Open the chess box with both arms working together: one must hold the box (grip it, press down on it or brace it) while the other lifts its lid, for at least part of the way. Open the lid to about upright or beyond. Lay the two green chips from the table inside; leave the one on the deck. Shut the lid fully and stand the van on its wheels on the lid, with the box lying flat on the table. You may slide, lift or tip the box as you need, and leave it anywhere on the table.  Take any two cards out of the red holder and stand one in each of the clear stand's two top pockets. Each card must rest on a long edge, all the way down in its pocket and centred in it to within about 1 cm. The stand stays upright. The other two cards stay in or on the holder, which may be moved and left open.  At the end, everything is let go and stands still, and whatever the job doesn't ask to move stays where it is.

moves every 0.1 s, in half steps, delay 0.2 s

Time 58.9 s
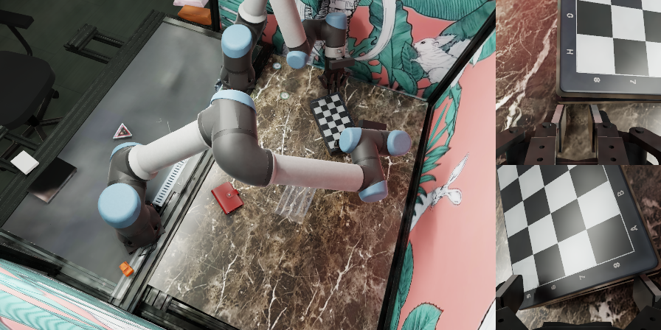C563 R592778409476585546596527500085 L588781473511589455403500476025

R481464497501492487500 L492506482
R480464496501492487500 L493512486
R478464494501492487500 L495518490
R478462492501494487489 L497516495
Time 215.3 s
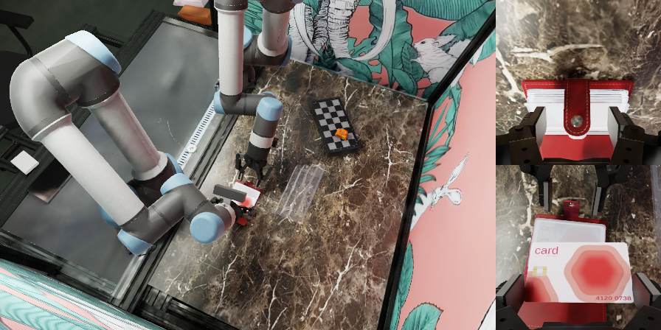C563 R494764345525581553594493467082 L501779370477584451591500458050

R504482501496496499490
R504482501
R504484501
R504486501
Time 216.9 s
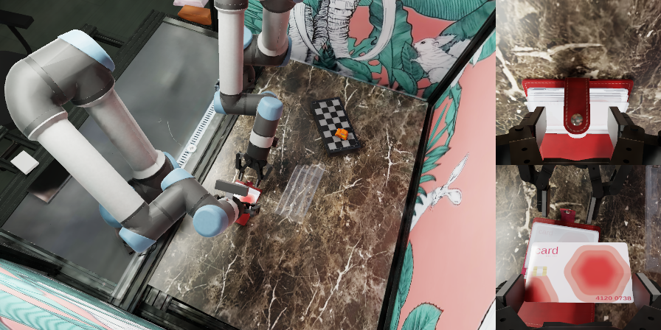C563 R496759345524583550595490471082 L502778370477584450591500459050

R502494501
R502494501
R502494501
R500496500
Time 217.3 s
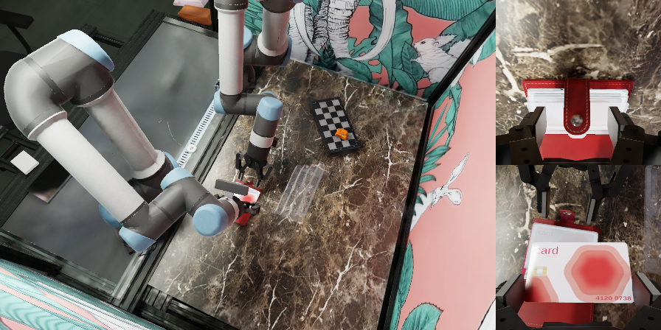C563 R496758346524583550595490471082 L502778370477584451591500459050

hold
hold
hold
hold
hold
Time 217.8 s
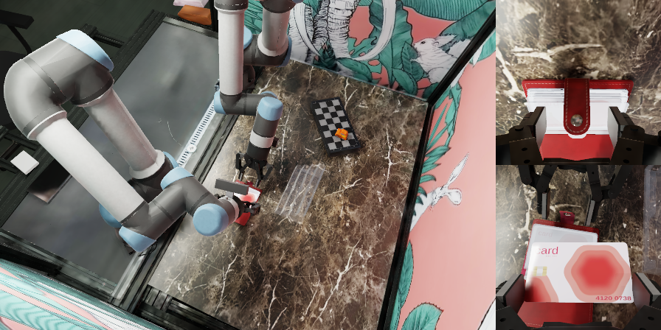C563 R496758346524583550595490471082 L502778370477584451591500459050

R503502497496496499490
R508506491487488497490
R517510483475474492490
R531514474461458487490
R549516463445442481490
R571516456432430475490
R595512453420418470490
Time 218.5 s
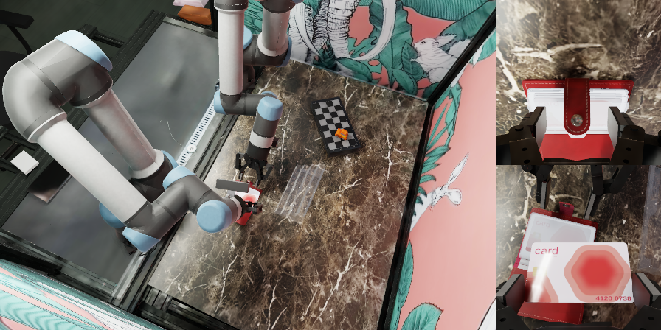C563 R498759344522587545597485482082 L501778370477584451591500459050

R619502455411410465490
R641490464404406461490
R659476477401406458490
R668462496399408457490
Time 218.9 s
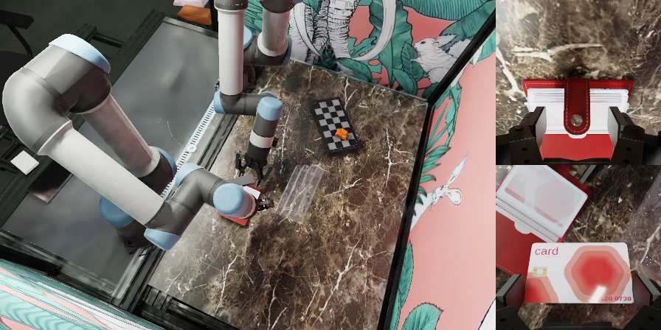C563 R507760338522595523594474520082 L501778370477584451591500459050

R671450517401414456490
R666440539405422457490
R651434555412432458490
R633434566422442458490
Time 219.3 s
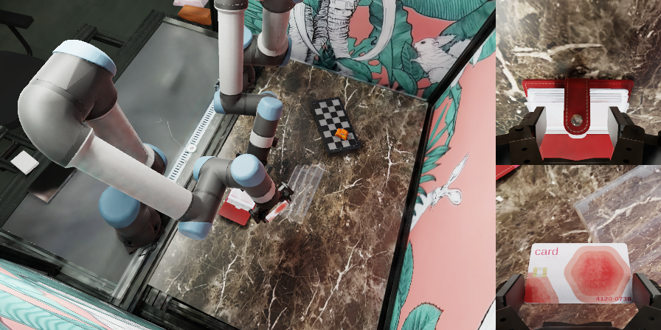C563 R527757337536593494573476564082 L501778370477584451591500459050

R609438569434452463490
R584448565447464469490
R557462550462474477490
R535476536475484486490
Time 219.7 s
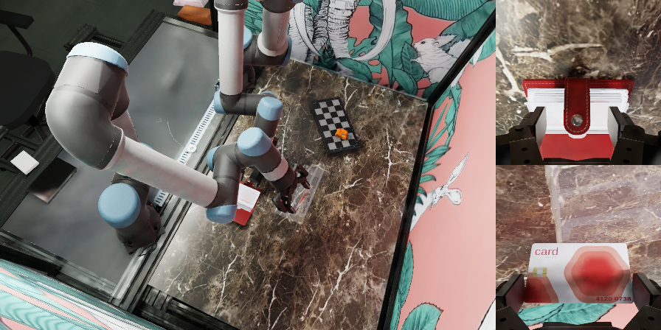C563 R544749343555580476550492586082 L501778370477584451591500459050

R520488520485492492490
R509496511493496496490
R505500504
hold
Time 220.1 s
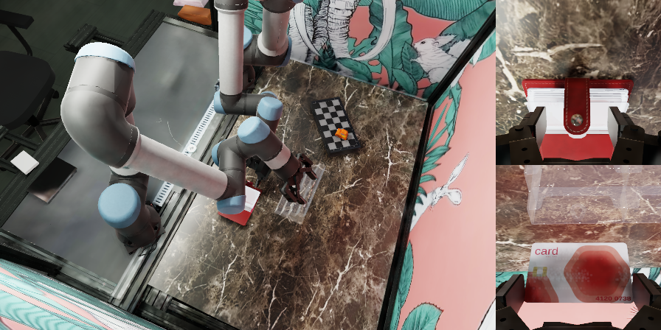C563 R549745348563572471542500591082 L501778370477584450591500459050

hold
hold
hold
hold
